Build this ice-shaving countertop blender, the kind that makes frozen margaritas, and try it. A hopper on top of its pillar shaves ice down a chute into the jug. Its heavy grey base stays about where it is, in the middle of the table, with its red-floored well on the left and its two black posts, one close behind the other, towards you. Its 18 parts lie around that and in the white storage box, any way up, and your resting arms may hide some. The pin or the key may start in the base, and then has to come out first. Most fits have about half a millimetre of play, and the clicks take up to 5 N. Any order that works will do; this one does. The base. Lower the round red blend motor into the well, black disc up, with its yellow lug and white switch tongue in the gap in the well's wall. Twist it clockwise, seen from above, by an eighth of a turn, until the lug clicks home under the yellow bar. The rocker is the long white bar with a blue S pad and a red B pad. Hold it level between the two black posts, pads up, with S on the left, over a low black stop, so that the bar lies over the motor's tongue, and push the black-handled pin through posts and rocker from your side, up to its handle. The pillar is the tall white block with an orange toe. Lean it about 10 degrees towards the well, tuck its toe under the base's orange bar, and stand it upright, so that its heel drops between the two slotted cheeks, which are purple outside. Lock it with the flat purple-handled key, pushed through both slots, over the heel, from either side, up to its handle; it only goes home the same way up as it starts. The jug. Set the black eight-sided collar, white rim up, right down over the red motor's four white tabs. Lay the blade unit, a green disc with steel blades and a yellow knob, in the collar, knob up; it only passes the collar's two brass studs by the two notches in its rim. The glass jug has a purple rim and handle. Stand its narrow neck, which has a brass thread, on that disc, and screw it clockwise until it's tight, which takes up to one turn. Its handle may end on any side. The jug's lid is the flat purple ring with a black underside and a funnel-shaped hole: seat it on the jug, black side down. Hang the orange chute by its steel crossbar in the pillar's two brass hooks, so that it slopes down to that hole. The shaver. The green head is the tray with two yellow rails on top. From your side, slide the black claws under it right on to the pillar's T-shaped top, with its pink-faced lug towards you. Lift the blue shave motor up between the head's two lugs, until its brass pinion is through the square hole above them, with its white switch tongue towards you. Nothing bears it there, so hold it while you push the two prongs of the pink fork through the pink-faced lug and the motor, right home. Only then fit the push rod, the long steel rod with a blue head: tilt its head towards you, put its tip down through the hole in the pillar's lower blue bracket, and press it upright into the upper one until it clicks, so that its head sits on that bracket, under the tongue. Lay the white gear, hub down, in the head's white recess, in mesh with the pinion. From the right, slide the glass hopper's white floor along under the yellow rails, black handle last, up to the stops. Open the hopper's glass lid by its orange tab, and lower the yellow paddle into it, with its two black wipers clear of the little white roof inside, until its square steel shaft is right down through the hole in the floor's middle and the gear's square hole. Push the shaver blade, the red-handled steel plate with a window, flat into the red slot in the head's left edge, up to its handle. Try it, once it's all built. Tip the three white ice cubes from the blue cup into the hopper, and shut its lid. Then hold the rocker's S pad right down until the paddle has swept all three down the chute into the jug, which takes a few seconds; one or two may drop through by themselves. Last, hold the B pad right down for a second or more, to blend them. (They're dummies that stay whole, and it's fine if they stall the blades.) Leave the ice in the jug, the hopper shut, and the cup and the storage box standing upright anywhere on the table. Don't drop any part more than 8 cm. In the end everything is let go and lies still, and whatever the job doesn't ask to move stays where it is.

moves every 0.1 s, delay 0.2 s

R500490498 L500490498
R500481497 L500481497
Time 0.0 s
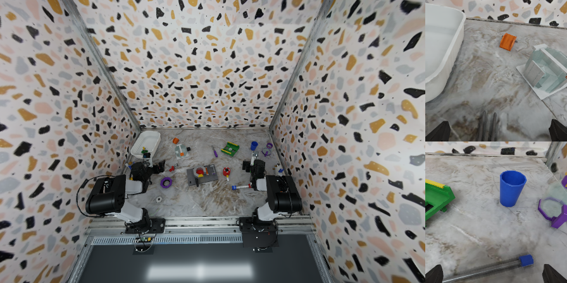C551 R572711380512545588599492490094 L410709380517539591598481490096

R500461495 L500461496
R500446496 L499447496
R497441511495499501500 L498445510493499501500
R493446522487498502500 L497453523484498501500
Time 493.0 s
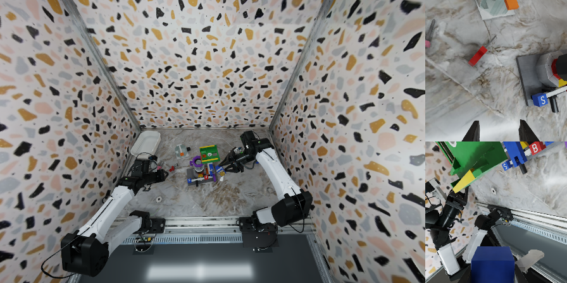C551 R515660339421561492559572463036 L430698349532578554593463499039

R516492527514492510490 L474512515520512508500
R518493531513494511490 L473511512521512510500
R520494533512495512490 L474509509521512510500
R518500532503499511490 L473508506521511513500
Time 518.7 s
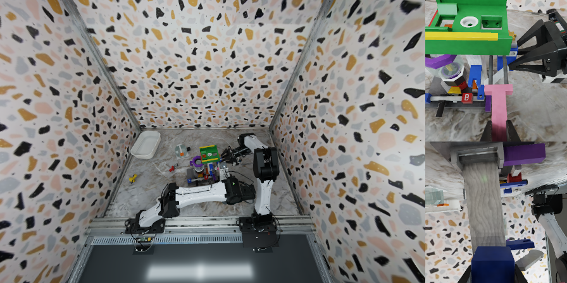C551 R515691369411540477520489403036 L514678340484555582598496522014

R497493501 L494499500502501506490
R497493500 L494499501502500506490
R498494500 L494499501502500506490
R499495500 L494499500502500506490
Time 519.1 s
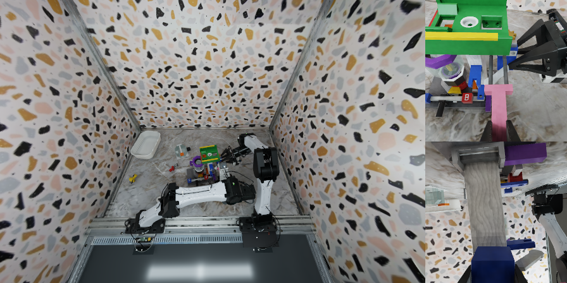C551 R515691369411540478520490403036 L514678340484555582598496522014

R499498500 L494499500502501506490
L494499500502501506490
L494500501502500506490
L494500501502500506490
L494500501502500506490
L494499500502501506490
L494500500502501506490
L494500500502501506490
L494499501502500506490
L494498501502500506490
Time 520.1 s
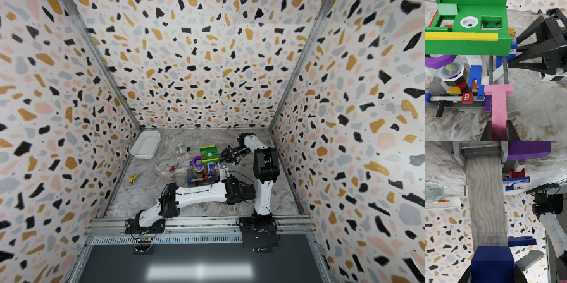C551 R514689369411539478520492402036 L514679340484555582598496522014

L494498500502500506490
L494499500502501506490
L493500500502501507490
L493500501502500506490
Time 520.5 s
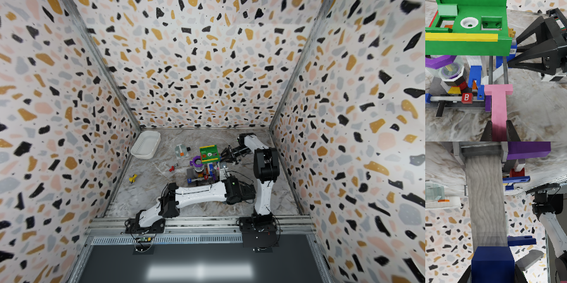C551 R514689369411539478520492402036 L514678340484555582598496522014

L494500501502500506490
L494500501502500506490
R497500499 L494500500502501506490
R494500498 L494500500502501506490
R492499498 L494500500502501506490
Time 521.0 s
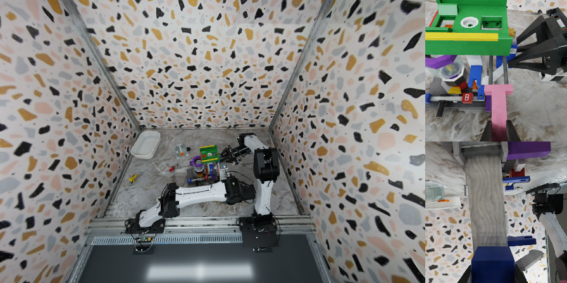C551 R514689369411539478520492402036 L514678340484555582598496522014

R491499499 L494499500502500506490
R492499501 L494498500502500506490
R492500501499501501490 L494498501502500506490
R492500501 L494499501502500506490
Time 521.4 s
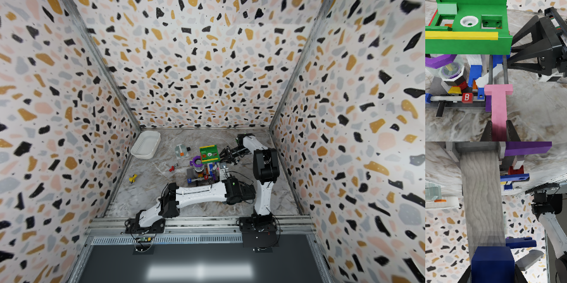C551 R512689368411540478521491403036 L514679340484555582598496522014

R492500501 L494500501502501506490
R495499501 L494500500502501506490
R497498502 L494500500502501506490
R499499503 L494499500502500506490
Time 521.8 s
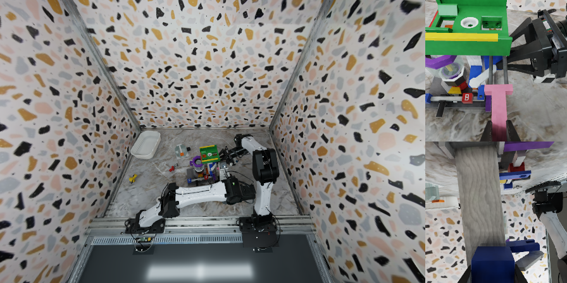C551 R509689368411539477520490403036 L514678340484555582598496522014

R500500503 L494499500502500506490
L494498501502500506490
L494499501502501506490
L494499501502501506490
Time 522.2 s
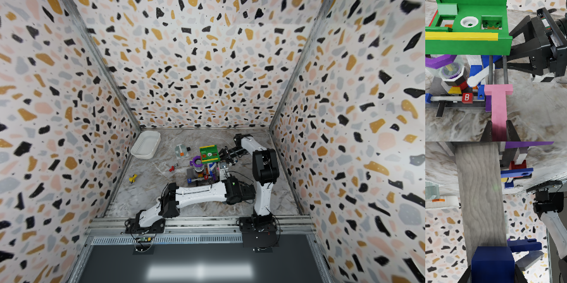C551 R509689368411539478520490402036 L514678340484555582598496522014

L494500500502500506490
L494499500502500506490
L494499500502500506490
L494499501502501506490
L494500501502501506490
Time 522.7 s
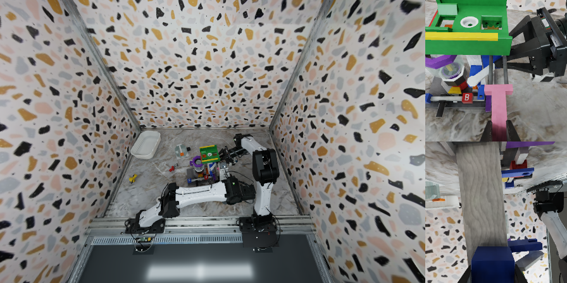C551 R509689368410539478520491402036 L514678340484555582598496522014

L494500500502500506490
L494499500502500506490
L494498500502500506490
L494499501502500506490
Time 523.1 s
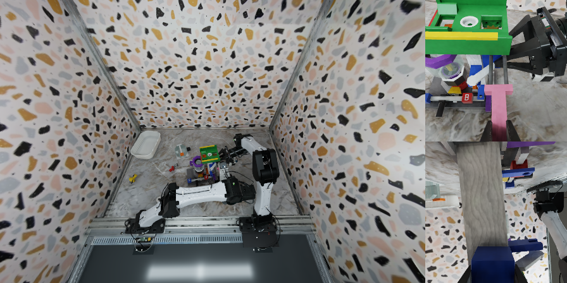C551 R509689368410539478520491402036 L514679340484555582598496522014

L494500501502501506490
L494500501502501506490
L494500500502501506490
L494499500502500506490
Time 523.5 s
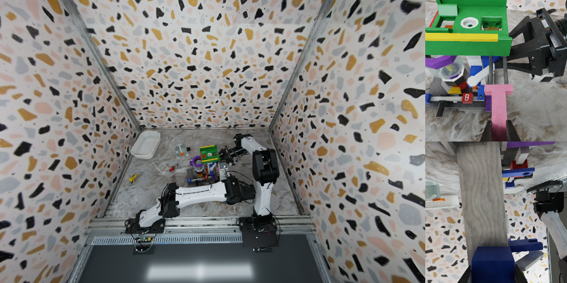C551 R509689368410539478520491402036 L514678340484555582598496522014

L494499500502500506490
L493498501502500506490
L494499500502501506490
L494499500502501506490
L494499500502501506490
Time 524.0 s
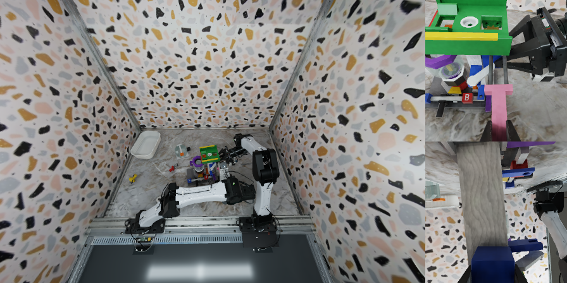C551 R509689368410539478520491402036 L514678340484555582598496522014

R500500502502499500490 L494499501502500506490
R499499503503499500490 L493499501502500506490
R499499503505499501490 L494499500502500506490
R499501503506499501490 L494499500502501506490
R500501503507499501490 L494499500502501506490
R499500502507499501490 L494499501502500506490
R500500500506499501490 L494499501502500506490
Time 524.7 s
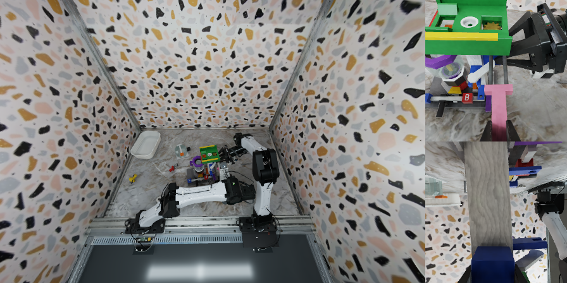C551 R509688369410539480520495402036 L514678340484555582598496522014

R500500499505500501490 L494499501502500506490
R500500498503500501490 L494499500502501506490
R501499497 L494499500502501506490
R500497497 L494500500502501506490
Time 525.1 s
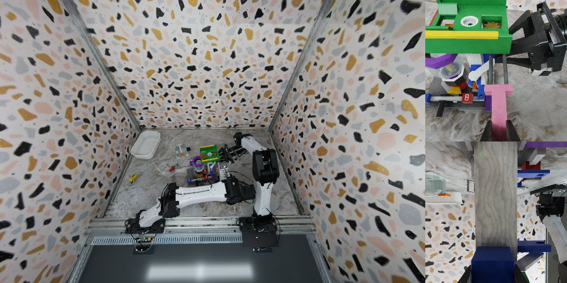C551 R508689370410539481520498402036 L514678340484555582598496522014

R500497496 L494500500502500506490
R500497496 L494499500502500506490
R501497496 L493499501502500506490
R501497496 L494499501502500506490
R501497496 L494499501502501506490
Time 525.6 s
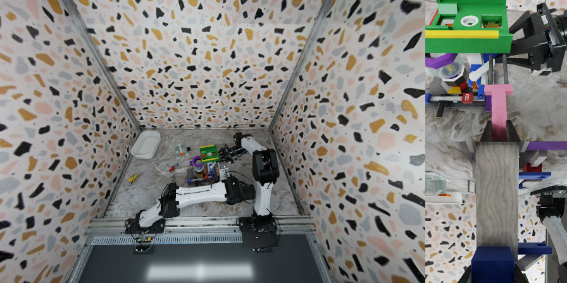C551 R508689371410539481520499402036 L514678340484555582598496522014

R500497496 L494499500502501506490
R500497496 L494499500502500506490
R500497496 L494499500502500506490
R500497497 L494499500502500506490
R500497497 L494500501502501506490
R500497497 L494500501502500506490
R500497497 L494500501502500506490
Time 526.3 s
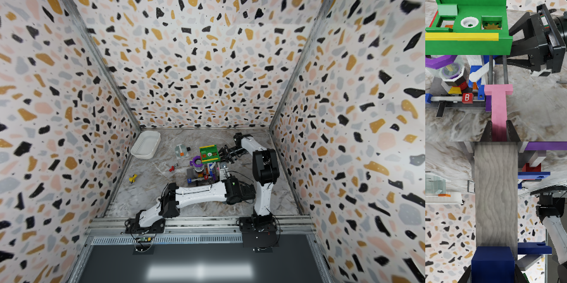C551 R508689370410539481520499402036 L514678340484555582598496522014

R501497497 L494499500502500506490
R501497497 L494499500502501506490
R500497497 L494499500502501506490
R500497497 L494500501502500506490
R500497497 L494500501502500506490
R501497497 L494500500502500506490
R500497497 L494500500502501506490
R500497497 L494500500502501506490
R500497497 L494500501502500506490
R500497497 L494499501502500506490
R500497497 L494498500502500506490
R500497497 L494498500502501506490
R501497497 L494499500502501506490
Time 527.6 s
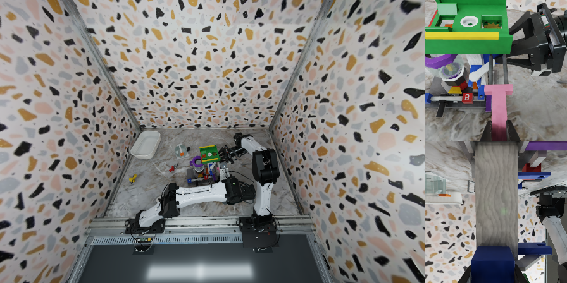C551 R508689370410539481520499402036 L514679340484555582598496522014

R500497497 L494500501502500506490
R500497498 L494500501502500506490
R500498498 L494499500502500506490
R500499498 L494499500502501506490
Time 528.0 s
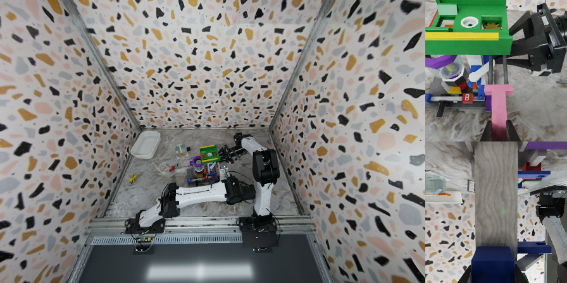C551 R508689370410539481520500402036 L514678340484555582598496522014

R500499498 L494499500502501506490
R500499497 L494500501502500506490
R500499497500499499490 L494500500502500506490
R500499497 L494500500502500506490
R500499497 L494500500502501506490
R500499498 L494499501502500506490
R500499498 L494500501502500506490
R500499498 L494499501502500506490
R500499498 L494499500502501506490
R500499498 L494499500502501506490
R500499498 L494500500502501506490
R500499498 L494500501502500506490
L494499501502500506490
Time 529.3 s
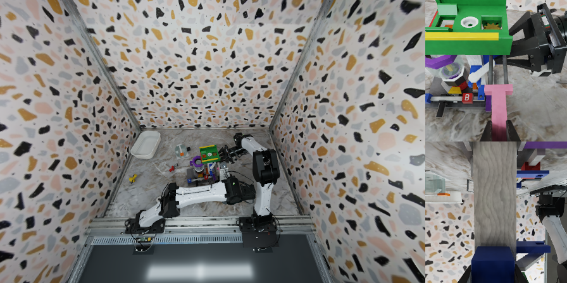C551 R508689370410539481520499402036 L514678340484555582598496522014

L494499500502500506490
L494499500502501506490
L494499500502501506490
L494499501502500506490
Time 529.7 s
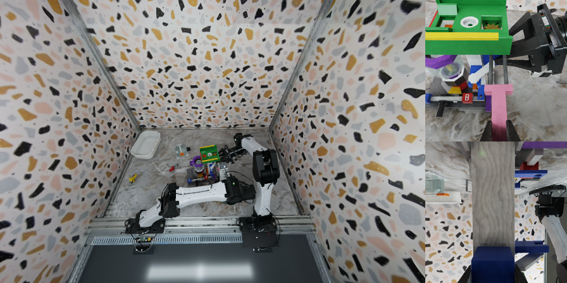C551 R508689369410539481521499402036 L514678340484555582598496522014

L494499501502500506490
L494499500502500506490
L494499500502501506490
L494500500502501506490
L494500501502500506490
L494499500502500506490
L494499500502500506490
L494499500502501506490
L494500501502500506490
L494500501502500506490
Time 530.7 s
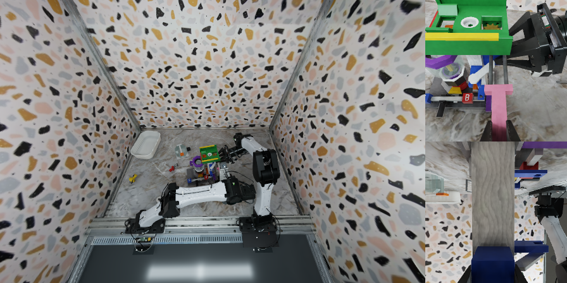C551 R508688369410539481521500402036 L514678340484555582598496522014

L494500501502500506490
L494500500502501506490
L494500500502501506490
R500500501 L494500500502500506490
L494499501502500505490
L494498501502500505490
L494498501502501506490
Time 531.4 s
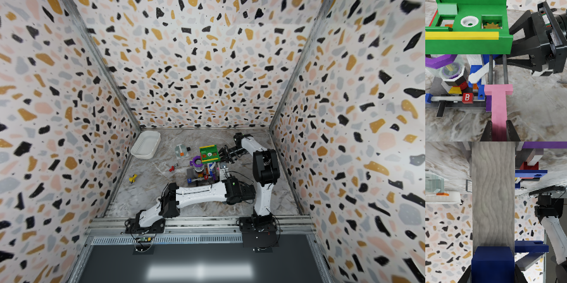C551 R508688370410539481521500402036 L514679340484555582598496522014

L494498500502501506490
L494498500502501505490
L494499500502500505490
L494498500502500505490
L494498500502500505490
L494498500502501506490
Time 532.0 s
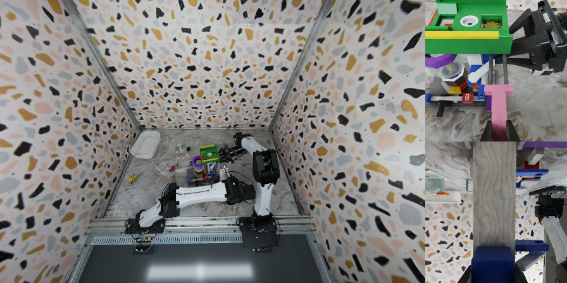C551 R508688370410539481521500402036 L514679340484555582598496522014

L494498501502501506490
L494498501502500505490
L494498500502500505490
L494498500502500505490
L494498500502501506490
L494498500502501506490
L494498500502500506490
L494498501502500505490
L494498501502500505490
L494498501502500506490
L494498500502501506490
L494498500502501506490
L494499500502501506490
L494499500502500505490
L494499500502500506490
L494499501502500506490
L494499501502500506490
L494499501502501506490
L494499500502501506490
R500500500 L494499500502501506490
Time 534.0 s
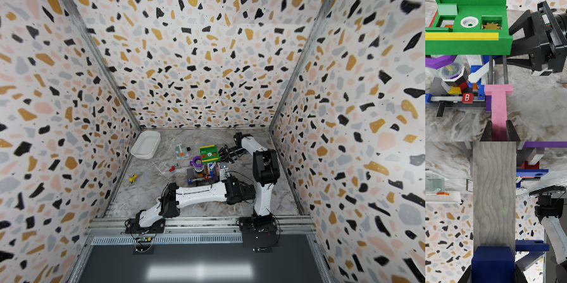C551 R508688370410539481521500402036 L514678340484555582598496522014

R501499499501500501490 L494499500502500506490
R500498499 L494499501502500506490
R500497498 L494499501502500506490
R500496498 L494499500502501506490
R500495498 L494500500502501506490
R501493499 L494500500502501506490
R501492499 L494499501502500506490
R500490499 L494499501502500505490
R500489500 L494498501502500505490
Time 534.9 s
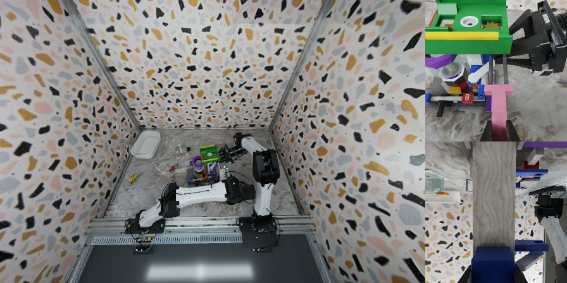C551 R508688369410539481521500402036 L514679340484555582598496522014

R500488501 L494499500502501506490
R500488501 L494499500502501506490
R500488500 L494499500502501506490
R500488500 L494499500502500506490
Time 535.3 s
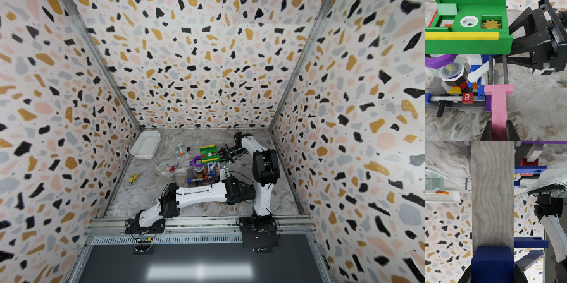C551 R508687369410539480521500402036 L514679340484555582598496522014

R500487500 L494499500502500506490
R500485500 L494498500502500506490
R500485500 L494499501502500506490
R500484500 L494499501502500506490
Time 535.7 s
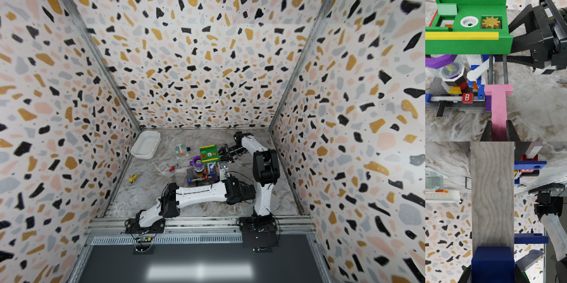C551 R508686369410539480521499402036 L514678340484555582598496522014

R500486500 L494500501502501506490
R500487500 L494500500502501506490
R500489500 L494500500502501506490
R500489500 L494499500502500506490
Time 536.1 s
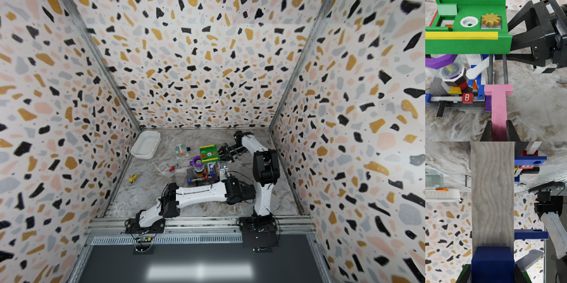C551 R508684370410539480521499402036 L514678340484555582598496522014

R500489500 L494498501502500505490
R500489500 L494498500502500506490
R500489500 L494499500502501506490
R500489500 L494499500502501506490
R500489500 L494499501502500506490
R500490500 L494499501502500505490
R500491500 L494499500502500505490
R500491500 L494499500502501506490
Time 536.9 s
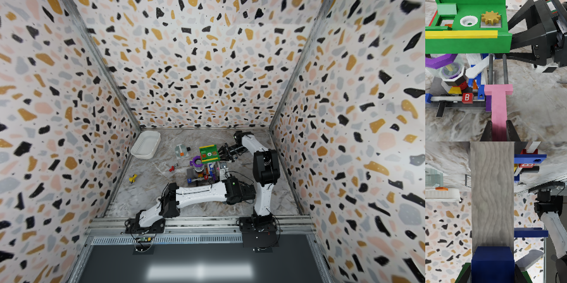C551 R508684369410540480521499402036 L514679340484555582598496522014

R499491500 L494499500502501506490
R499492500 L494499501502500506490
R499491500 L494499501502500505490
R499492500 L494499500502500506490
R499492500 L494499500502501506490
R499491500 L494499500502501506490
R500491500 L494499501502500506490
R499491500 L494499500502500506490
R499491500 L494499500502500506490
R499491500 L494499500502501506490
R499491500 L494500501502500506490
R499491500 L494500501502500506490
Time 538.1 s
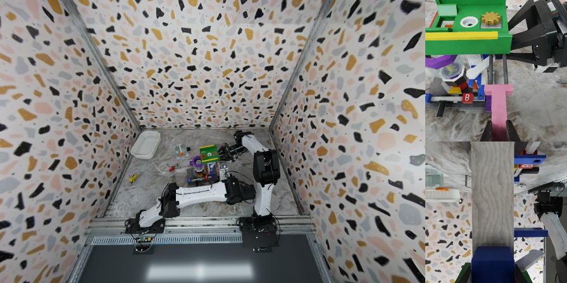C551 R509684369411540480521499402036 L514678340484555582598496522014

R499492500 L494499501502500506490
R499492500 L495500501502500503490
R500492500 L496500502501500501490
R500492500 L494499503502500501490
R499491500 L492495503503500502490
R499491500 L490491503503500502490
R499492500 L489486504504500502490
R499491500 L488484504504500502490
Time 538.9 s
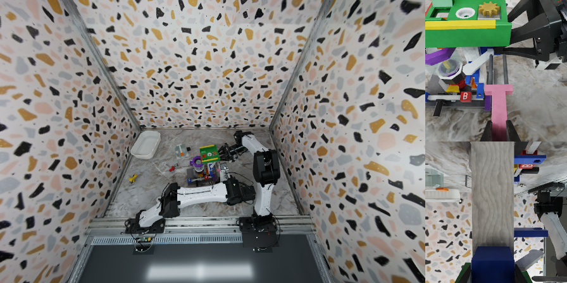C551 R509684369411540480521499402036 L514682340484555582598497522014

R499492500 L488483504504500502490
R499492500 L489483504504500501490
R499491500 L489483504504500502490
R499492500 L490484504503500502490
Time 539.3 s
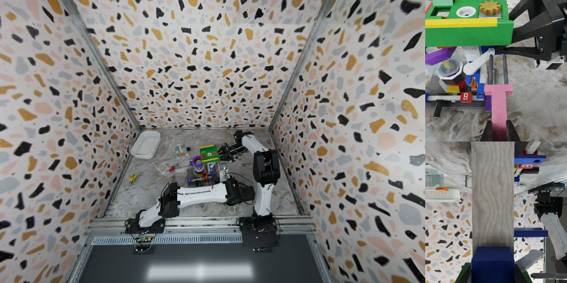C551 R509684369411540480521499402036 L514682340484554583598497522014

R499491500 L490484504503500502490
R499492500 L490484503503500502490
R499492500 L490484503503500502490
R499492500 L490484503503500502490
R499492500 L490484503503500502490
R499492500 L490484503503500502490
R499492500 L490486503502500502490
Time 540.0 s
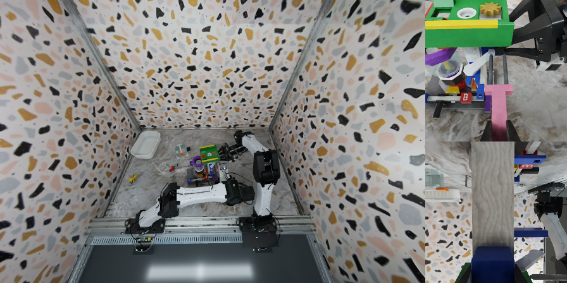C551 R509684369411540480521499402036 L514682340484553583598496521014

R499492500 L492491502501500503490
R499493500 L495497502501500503490
R499493500 L497501501500500503490
R499493500 L498502500
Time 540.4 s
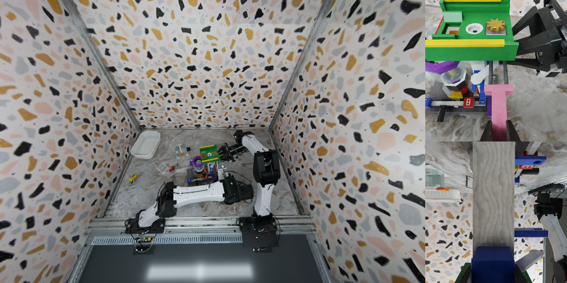C551 R509684369411541481521500402036 L512677341484552584598495522014

R498493500 L498502500
R498493500 L498502500
R498493500 L498502500
R499493500 L498502500
R499493500 L499503500
R498493500 L499503500
R498493499 L499502500
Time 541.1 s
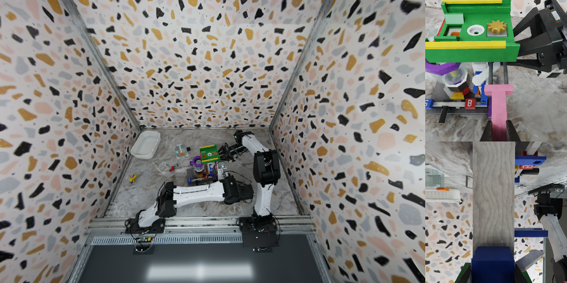C551 R509684369411541481521500402036 L511677341484551584598496522014

R498493500 L499502500
R499493500 L499502500
R499493500 L499502500
R498493500 L499502500
R498493500 L500503500
R498493500 L500502500
R499493500 L500502500
R498493500 L500503500
R498493500 L500503502
R498493500 L499503503
R499493500 L499503504
R499493500 L500502504
R498493500 L501500504
R498493500 L501499504
